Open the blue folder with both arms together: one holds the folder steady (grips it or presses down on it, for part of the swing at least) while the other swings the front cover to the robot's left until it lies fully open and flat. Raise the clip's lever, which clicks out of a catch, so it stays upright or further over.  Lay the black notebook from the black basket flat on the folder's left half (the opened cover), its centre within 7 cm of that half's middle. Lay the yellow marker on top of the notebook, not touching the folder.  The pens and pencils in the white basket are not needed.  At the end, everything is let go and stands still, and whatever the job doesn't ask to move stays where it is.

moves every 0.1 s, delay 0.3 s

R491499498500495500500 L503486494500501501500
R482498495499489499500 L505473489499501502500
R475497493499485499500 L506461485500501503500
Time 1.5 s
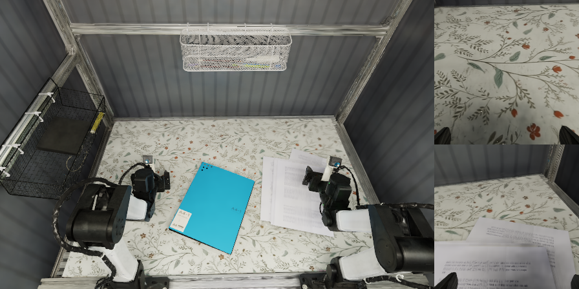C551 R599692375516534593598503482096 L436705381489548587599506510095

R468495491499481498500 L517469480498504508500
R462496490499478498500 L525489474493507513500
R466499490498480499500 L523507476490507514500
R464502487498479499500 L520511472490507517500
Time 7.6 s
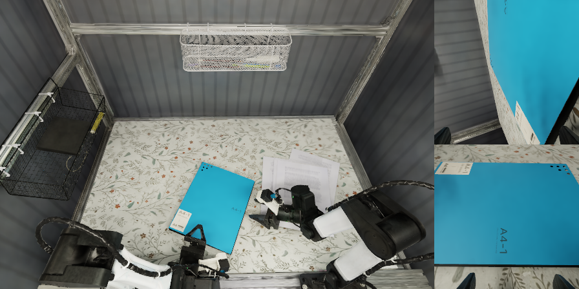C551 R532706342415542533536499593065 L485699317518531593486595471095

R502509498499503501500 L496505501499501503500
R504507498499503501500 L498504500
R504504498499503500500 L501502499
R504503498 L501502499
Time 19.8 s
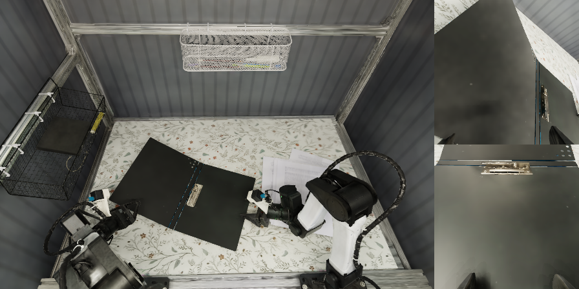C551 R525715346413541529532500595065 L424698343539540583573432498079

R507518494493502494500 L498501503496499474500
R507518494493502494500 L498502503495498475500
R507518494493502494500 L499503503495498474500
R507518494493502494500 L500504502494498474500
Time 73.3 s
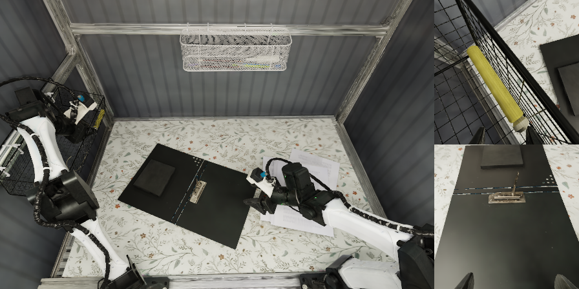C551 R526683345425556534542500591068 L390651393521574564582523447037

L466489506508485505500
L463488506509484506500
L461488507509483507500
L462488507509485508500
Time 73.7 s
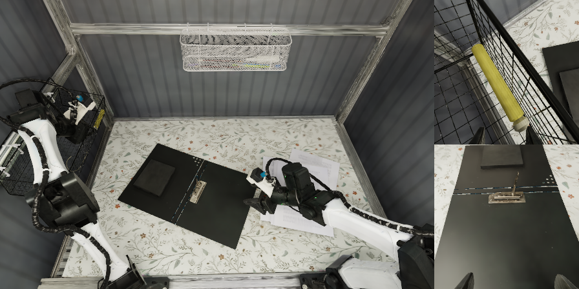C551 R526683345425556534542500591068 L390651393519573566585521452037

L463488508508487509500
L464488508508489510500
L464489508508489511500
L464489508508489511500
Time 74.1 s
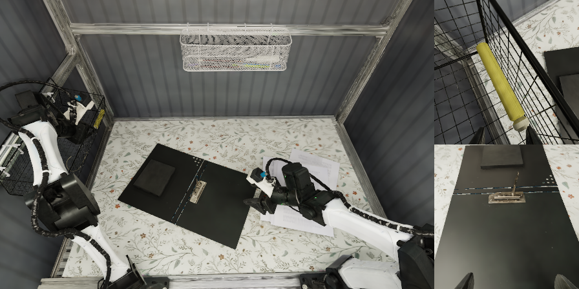C551 R526683345425556534542500591068 L390651393518572567588519456037

L463489508507490511500
L463489508507490511500
L463489508507490511500
L471489507506494511500
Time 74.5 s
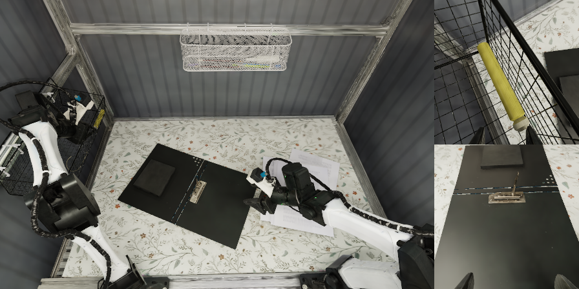C551 R526683345425556534542500591068 L390651393517571568588519457037

L477490505505497511500
L484491504504501510500
L490492503503504510500
L489492503503503509500
L489492502503502508500
L489493502504501506500
L489493502503500506500
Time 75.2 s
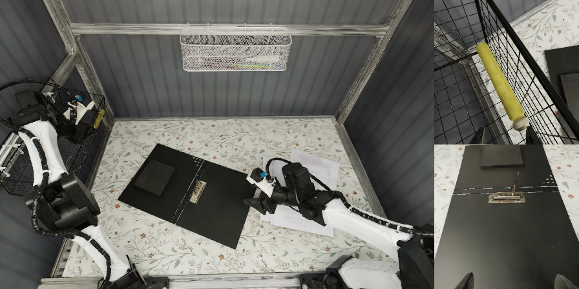C551 R526683345425556534542500591068 L390650393517572567586522454037

L484492503504497505500
L479491503505495505500
L476491504505493505500
L473490504505492505500
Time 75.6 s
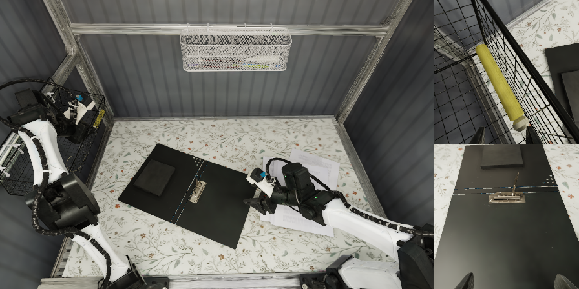C551 R526683345425556534542500591068 L390650393517572567585524453037

L471490504506491505500
L469489505507489505500
L467489506507488505500
L464488506508487506500
L464487506509487507500
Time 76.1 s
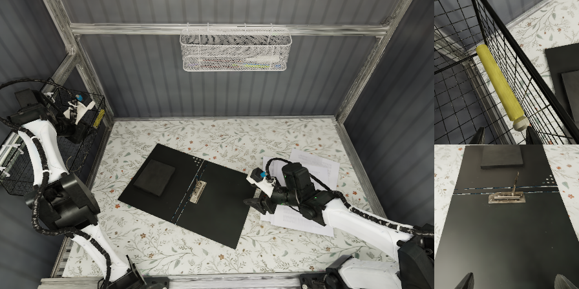C551 R526683345425556534542500591068 L390650393517572567586523454037

L466487507509489507500
L467486507509490508500
L467486507508490508500
L467486507508490508500
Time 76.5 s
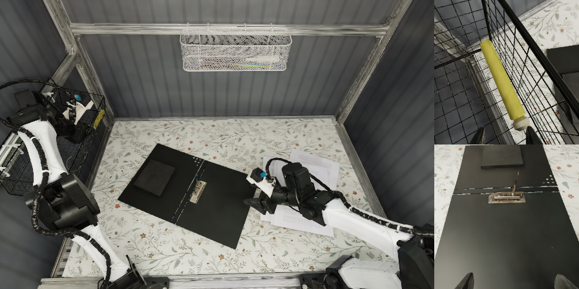C551 R526683345425556534542500591068 L389650393516573567588521457037

L467486507508490508500
L467486507508491508500
L467486506508491508500
L467486507508491508500
L475488504507495508500
L483490501506500508500
L491493498504505508500
L498494495503509507500
L497494495502507506500
L493494496502503504500
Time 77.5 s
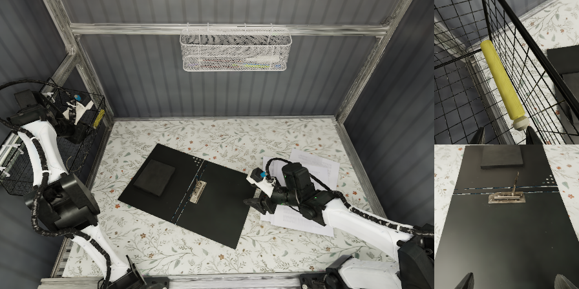C551 R526683345425556534542500591068 L389650393516572567586523455037

L496497497501505502500
L499500498499507501500
L502502498498510501500
L505504498497511500500
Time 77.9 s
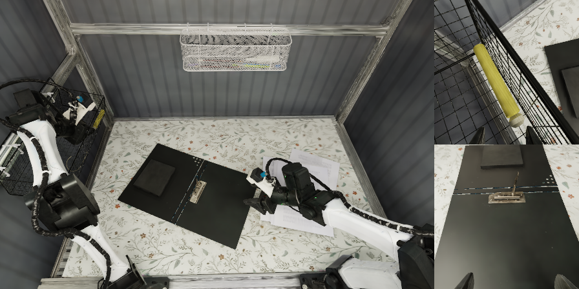C551 R526683345425556534542500591068 L390649392517573567582526450037

L504504497498508500500
L503504496499505499500
L503503500499503498500
L502503503499502497500
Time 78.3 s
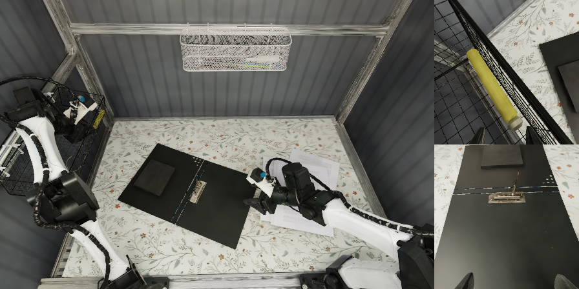C551 R526683345425556534542500591068 L391650393522574563577527442037

L502503506499501497500
L502503507
L502502508
L502502509
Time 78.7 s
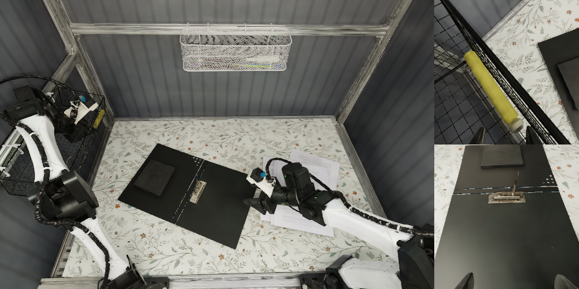C551 R526683345425556534542500591068 L391650394523575563575527440037

L501502510
L501501509
L501501509
L501501509
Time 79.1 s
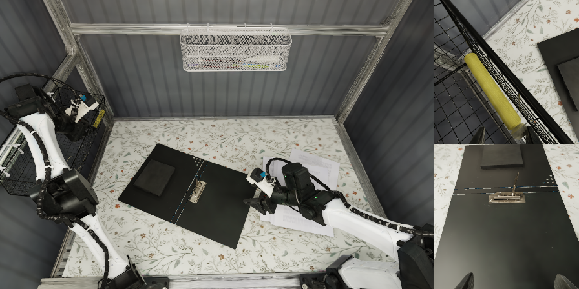C551 R526683345425556534542500591068 L391650395524576561575525439037

L501501509
L501501509
L501501509
L501501509
L501501509
L496499507503497499500
L492498505505494499500
L486496504506490499500
L481494503507487500500
L477493503507485500500
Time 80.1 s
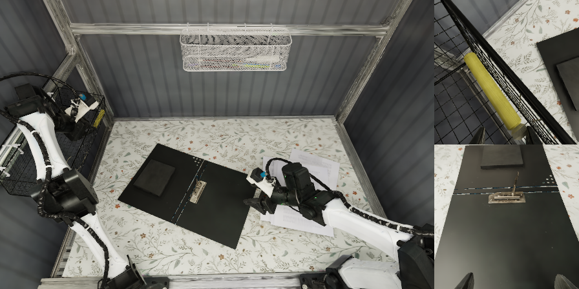C551 R526683345425556534542500591068 L391650395524576561576524440037

L474491504508485502500
L471490503508485503500
L473489501506487504500
L472489499505486505500
